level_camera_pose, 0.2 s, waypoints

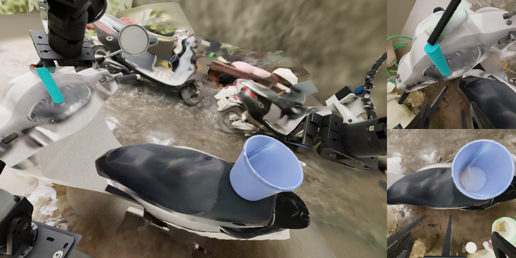R 335 189 204, 10 88 47, 97 2 -23, 93. L -260 293 392, -38 88 28, 73 10 67, 50. Camera 1504, 23 70 67, 95 -32 0
R584547301510588547597502477093 L435573348462588528573510567050

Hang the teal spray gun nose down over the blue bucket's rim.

L430579350450585515547513588047
